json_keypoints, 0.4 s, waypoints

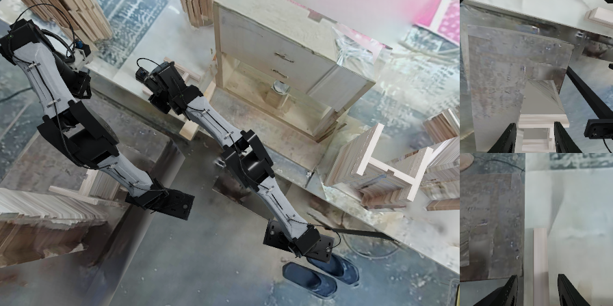R 322 346 46, 15 66 -73, 97 -25 -3, 42. L 223 510 172, -1 -1 -100, 0 -100 1, 42. Camera 2 1 968, 21 6 -98, 28 -96 1
{"right": {"points": [304.3, 266.5, 133.7, 292.5, 353.9, 46.6, 352.3, 338.3, 44.9]}, "left": {"points": [224.3, 510.8, 292.0, 222.7, 479.2, 172.2, 222.5, 540.8, 171.8]}}

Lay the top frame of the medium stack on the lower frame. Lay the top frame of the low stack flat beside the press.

{"right": {"points": [297.0, 242.9, 214.3, 288.2, 335.5, 132.3, 348.8, 319.8, 132.0]}, "left": {"points": [224.2, 510.9, 292.0, 222.8, 478.7, 172.3, 222.5, 541.2, 171.8]}}
